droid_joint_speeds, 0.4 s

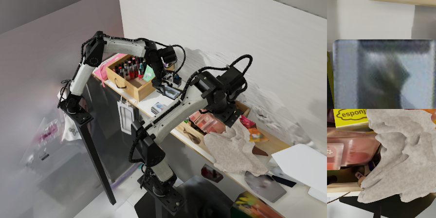R joints -14 76 97 -84 -6 -11, 269 -358 306, 47 -1 -88, -3 -100 0, 94. L joints -34 123 105 -56 16 47, 375 4 97, 7 -38 -92, -99 -12 -3, 58. Camera -293 -592 1014, 47 44 -77, 68 -73 0

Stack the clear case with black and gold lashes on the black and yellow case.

[0.00, 0.00, 0.00, 0.00, 0.00, 0.00, 0.00, 0.11, 0.16, 0.19, -0.03, -0.02, -0.05, 0.52]
